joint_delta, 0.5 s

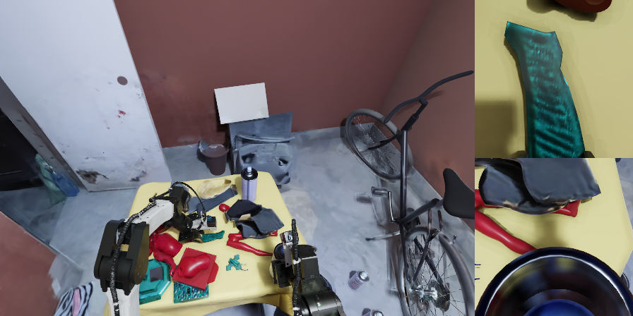R joints 5 33 27 -40 -1 -2, 217 -207 129, 70 9 -71, 12 -99 0, 67. L joints -12 121 82 -48 28 81, 371 71 18, -5 -47 -88, -100 7 2, 33. Camera -63 -48 889, 69 -4 -72, -8 -100 -2

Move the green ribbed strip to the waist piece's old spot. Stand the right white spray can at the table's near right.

R498505515461492497522 L491485549398466528515
